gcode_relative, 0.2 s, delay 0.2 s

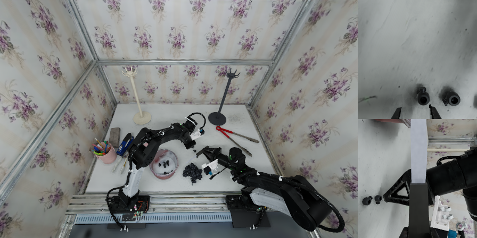R 240 -97 126, 59 77 -25, 17 18 97, 17. L 337 -34 39, 18 -35 -92, -90 -43 -1, 27. Camera -159 62 874, 65 -1 -76, -1 -100 1

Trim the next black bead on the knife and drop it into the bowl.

T1 G91 G1 X0.0 Y0.0 Z0.0 A0.0 B0.0 C0.0 S0.0
T2 G91 G1 X-0.3 Y0.3 Z-4.1 A0.0 B0.0 C0.0 S26.2
